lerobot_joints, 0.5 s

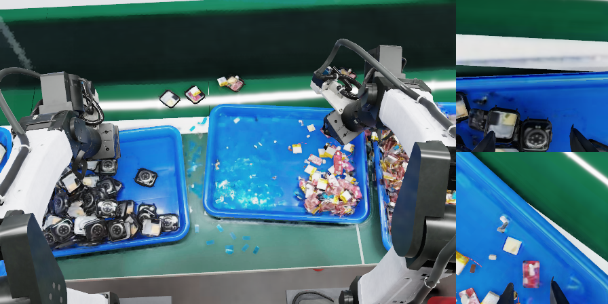R joints -8 104 66 -37 -16 -41, 376 -227 44, 28 25 -93, 59 -81 -4, 28. L joints 6 92 58 -37 1 3, 343 253 69, 33 2 -94, 5 -100 0, 60. Camera 1 -5 828, 39 0 -92, -4 -100 -2
{"right_j1.pos": -8.1, "right_j2.pos": 104.1, "right_j3.pos": 65.9, "right_j4.pos": -37.4, "right_j5.pos": -15.8, "right_j6.pos": -41.5, "right_grip.pos": 31, "left_j1.pos": 5.8, "left_j2.pos": 91.8, "left_j3.pos": 58.0, "left_j4.pos": -37.5, "left_j5.pos": 1.3, "left_j6.pos": 3.1, "left_grip.pos": 65}

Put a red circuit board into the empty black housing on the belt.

{"right_j1.pos": -7.0, "right_j2.pos": 105.1, "right_j3.pos": 63.6, "right_j4.pos": -33.6, "right_j5.pos": -14.2, "right_j6.pos": -40.9, "right_grip.pos": 32, "left_j1.pos": 5.8, "left_j2.pos": 91.8, "left_j3.pos": 58.0, "left_j4.pos": -37.5, "left_j5.pos": 1.3, "left_j6.pos": 3.1, "left_grip.pos": 66}
